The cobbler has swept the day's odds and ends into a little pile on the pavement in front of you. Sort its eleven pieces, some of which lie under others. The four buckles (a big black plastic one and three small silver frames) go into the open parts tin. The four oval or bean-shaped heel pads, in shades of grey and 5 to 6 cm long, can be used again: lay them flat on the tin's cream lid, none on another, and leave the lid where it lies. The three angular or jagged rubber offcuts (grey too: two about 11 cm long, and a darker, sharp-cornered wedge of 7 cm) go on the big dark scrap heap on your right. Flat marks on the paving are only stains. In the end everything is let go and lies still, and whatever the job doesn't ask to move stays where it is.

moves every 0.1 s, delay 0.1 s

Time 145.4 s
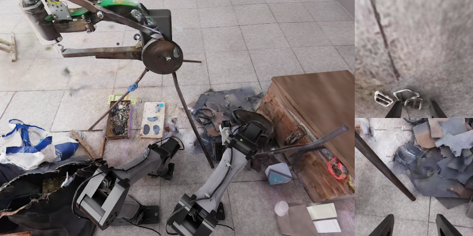C556 R539686334490591541599507507056 L477723318499600498599501486037

L501486501
L501501501
L500509500
L499513500
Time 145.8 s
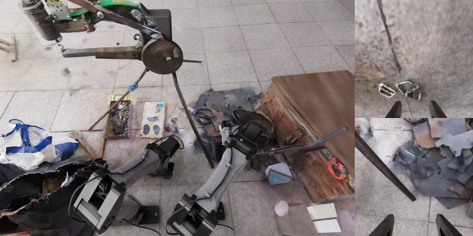C556 R539686334490591541599507507056 L477721318500600499599500486037

L499511499500500500500
L500506500500500500500
L501502501
L500501502
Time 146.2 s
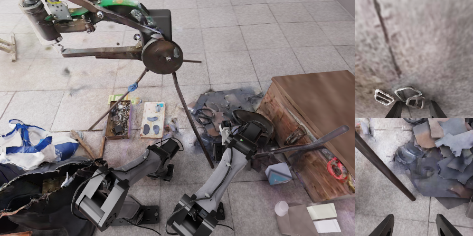C556 R539686334490591541599507507056 L476724317499600498599501486037

L500501502
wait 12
L500501501500500500495
L500501501500500500495
L500501501500500501492
L499501502501500501492
L499501502501500501492
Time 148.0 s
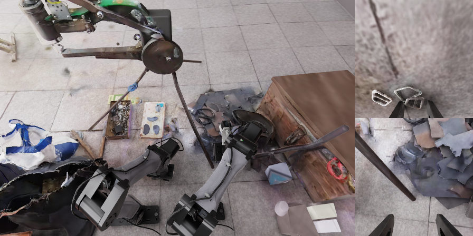C556 R539686334490591541599507507056 L477724317500600497599500486029

L498501502501500501492
L498501501500500501492
L498501501500500501492
L498501501500500501495
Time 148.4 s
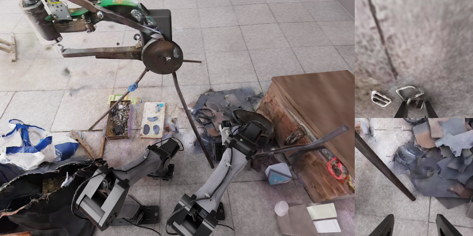C556 R539686334490591541599507507056 L477724317500600498599499486022

L498501501500500501495
L498501501500500501506
L498501501
L498501501
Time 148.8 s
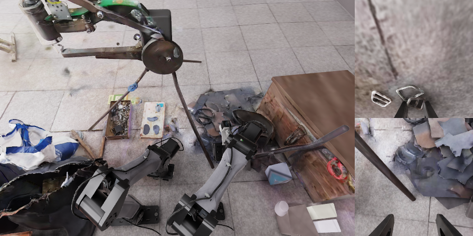C556 R539686334490591541599507507056 L477724318500600498599499486022

L497501501
L498501501
L498501501
L498501501
L498501501
L498501501
L498501501
L498501501
L498501501
L498501501
L497492499
L496482498499500502500
L493472495498500503500
L492462492497501504500
L491450492498501503500
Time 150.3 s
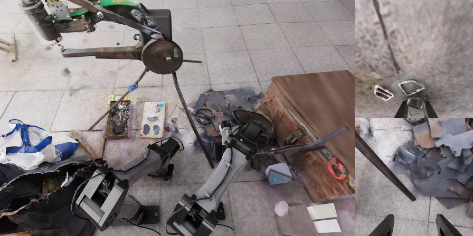C556 R539686334490591541599507507056 L476722317499600496599501486022

L489443490498501503500
L490437491499501502500
L491435492
L493446495501500501500
